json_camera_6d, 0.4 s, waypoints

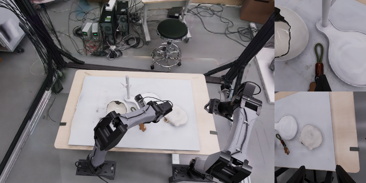R 372 86 833, -20 12 97, 95 27 16, 55. L 22 116 986, -36 -5 93, 83 -47 29, 0. Camera 1022, 0 -52 -85
{"right": {"position": [0.372, 0.086, 0.833], "rotation": [0.242, -0.956, 0.166, 0.949, 0.269, 0.164], "gripper": 0.055}, "left": {"position": [0.022, 0.116, 0.986], "rotation": [-0.422, -0.883, -0.204, 0.834, -0.467, 0.295], "gripper": 0.000}}

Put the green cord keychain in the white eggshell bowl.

{"right": {"position": [0.371, 0.085, 0.831], "rotation": [0.244, -0.956, 0.160, 0.948, 0.270, 0.167], "gripper": 0.054}, "left": {"position": [0.017, 0.155, 1.040], "rotation": [-0.381, -0.855, -0.351, 0.826, -0.485, 0.286], "gripper": 0.042}}
